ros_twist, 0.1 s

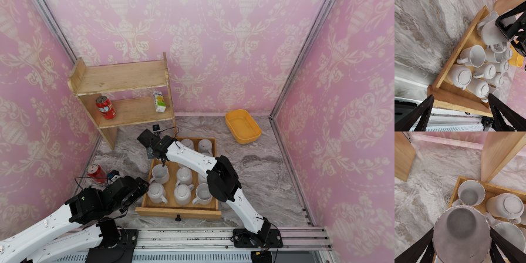R 367 131 153, 59 19 -79, 26 -97 -4, 77. L 146 191 167, 54 -21 -82, 45 -75 49, 95. Camera -125 -55 890, 63 0 -77, 0 -100 -1

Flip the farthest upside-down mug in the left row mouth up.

right_twist: {linear: {x: -0.011, y: -0.015, z: -0.109}, angular: {x: -0.05, y: 0.02, z: 0.00}}
right_gripper: {position: 0.062}
left_twist: {linear: {x: -0.002, y: -0.003, z: -0.001}, angular: {x: 0.00, y: 0.00, z: 0.00}}
left_gripper: {position: 0.095}
